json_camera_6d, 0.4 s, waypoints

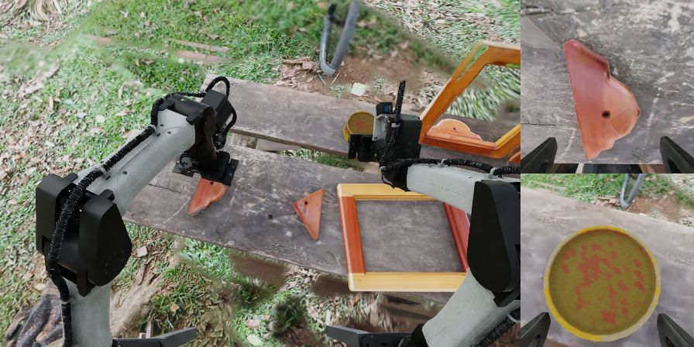R 299 -94 779, -2 -38 92, 100 -3 1, 94. L -126 9 701, -2 45 89, 97 23 -10, 93. Camera 699, 0 -44 -90
{"right": {"position": [0.299, -0.094, 0.779], "rotation": [-0.021, -0.923, -0.384, 1.000, -0.025, 0.006], "gripper": 0.094}, "left": {"position": [-0.126, 0.009, 0.701], "rotation": [0.249, -0.864, 0.438, 0.968, 0.229, -0.098], "gripper": 0.093}}

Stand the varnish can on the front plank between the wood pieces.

{"right": {"position": [0.299, -0.095, 0.789], "rotation": [-0.019, -0.920, -0.392, 1.000, -0.022, 0.003], "gripper": 0.094}, "left": {"position": [-0.219, 0.002, 0.572], "rotation": [0.162, -0.960, 0.228, 0.987, 0.157, -0.043], "gripper": 0.094}}
